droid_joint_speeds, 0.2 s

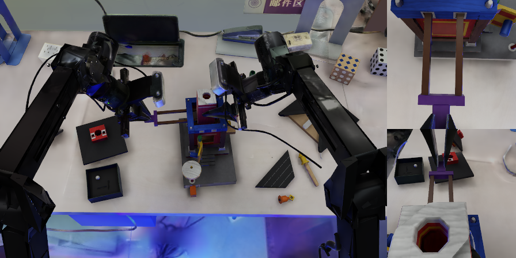R joints 17 129 118 -57 -58 -66, 436 -26 180, -6 87 -48, 100 7 1, 40. L joints -14 122 119 -74 27 69, 426 113 157, 6 -50 -87, -100 -8 -2, 13. Camera 0 -2 862, 48 1 -88, -1 -100 -1

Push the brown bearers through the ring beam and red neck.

[0.00, 0.00, 0.00, 0.00, 0.00, 0.00, 0.68, -0.03, 0.04, 0.05, 0.00, 0.00, -0.03, 1.00]
